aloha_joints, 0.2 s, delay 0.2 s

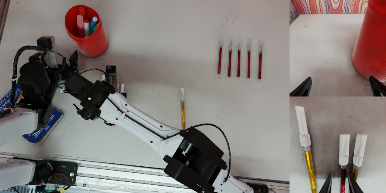R joints 63 139 117 -65 8 58, 239 116 14, 14 -1 -99, 9 -100 2, 26. L joints -2 91 20 43 -4 -1, 378 304 57, 89 4 -45, 4 -100 -1, 93. Camera 140 4 746, 18 2 -98, 11 -99 0
[-0.034, 1.586, 0.357, 0.759, -0.070, -0.024, 1.00, 1.104, 2.425, 2.051, -1.142, 0.134, 1.010, 0.28]

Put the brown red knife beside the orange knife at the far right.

[-0.034, 1.586, 0.357, 0.759, -0.070, -0.024, 1.00, 1.104, 2.425, 2.051, -1.143, 0.134, 1.010, 0.00]
